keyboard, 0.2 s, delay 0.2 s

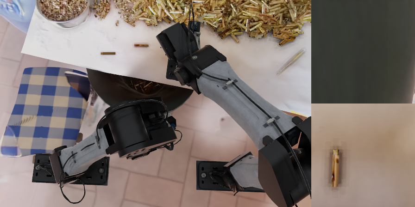R 84 760 284, 5 93 37, 99 0 -14, 37. L -54 980 203, -6 70 71, 7 71 -70, 92. Camera 854, 0 97 23, 100 0 0

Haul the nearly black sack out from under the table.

R> a3 f5 w1 x1 L> d1 f4 w3
